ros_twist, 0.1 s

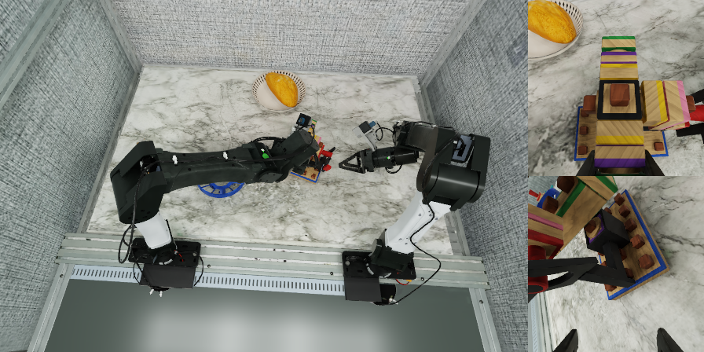R 292 -219 83, 8 85 -52, 56 -46 -68, 56. L 281 -58 169, 72 -30 -63, -40 -92 -2, 31. Camera -173 11 865, 46 3 -89, 6 -100 0

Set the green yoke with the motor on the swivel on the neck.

right_twist: {linear: {x: 0.000, y: 0.000, z: 0.000}, angular: {x: 0.00, y: 0.00, z: 0.00}}
right_gripper: {position: 0.056}
left_twist: {linear: {x: -0.002, y: -0.003, z: -0.016}, angular: {x: -0.04, y: -0.01, z: 0.02}}
left_gripper: {position: 0.000}
